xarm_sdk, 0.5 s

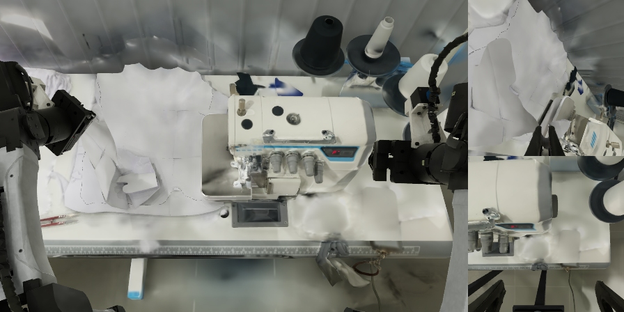R 275 -278 309, 46 0 -89, -2 -100 -1, 93. L 384 287 271, 64 -25 -73, 48 -61 63, 9. Camera -7 22 879, 45 -2 -89, 0 -100 2
right.set_servo_cartesian([275.1, -277.9, 309.3, -179.4, -27.1, -1.4])
right.set_gripper_position(850)
left.set_servo_cartesian([384.4, 287.1, 271.1, 139.4, -15.7, 51.3])
left.set_gripper_position(79)

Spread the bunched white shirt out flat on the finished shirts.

left.set_servo_cartesian([385.4, 273.9, 355.4, 122.5, -15.6, 75.7])
left.set_gripper_position(0)
